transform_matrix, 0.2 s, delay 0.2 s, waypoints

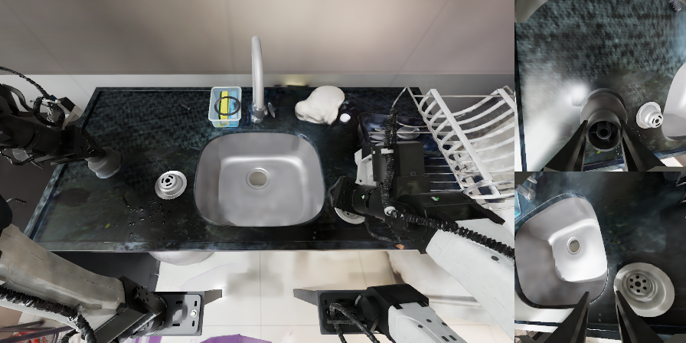R 245 -190 79, 46 16 -87, -21 -94 -28, 35. L 350 425 97, 28 -19 -94, 10 -97 23, 42. Camera 56 10 559, 46 -1 -89, -1 -100 1
right matrix: 0.860 -0.209 0.465 0.245 -0.313 -0.936 0.159 -0.190 0.402 -0.282 -0.871 0.079; gripper: 0.035
left matrix: 0.954 0.100 0.282 0.350 0.159 -0.968 -0.194 0.425 0.254 0.230 -0.939 0.097; gripper: 0.042

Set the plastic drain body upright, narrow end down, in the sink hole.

right matrix: 0.880 -0.311 0.359 0.266 -0.474 -0.638 0.607 -0.090 0.040 -0.705 -0.709 0.099; gripper: 0.036
left matrix: 0.878 0.393 0.273 0.329 0.473 -0.634 -0.612 0.325 -0.068 0.667 -0.742 0.127; gripper: 0.038
